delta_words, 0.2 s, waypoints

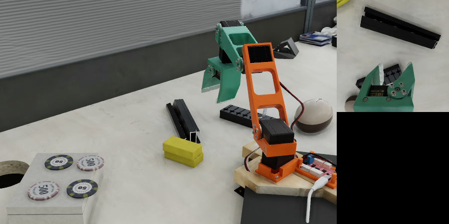R 93 287 708, -1 99 16, -47 -14 87, 37. Camera 352, 0 42 91, 100 1 0

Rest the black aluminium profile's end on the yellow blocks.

R left 12 ccw 8 tipright 1 close 1
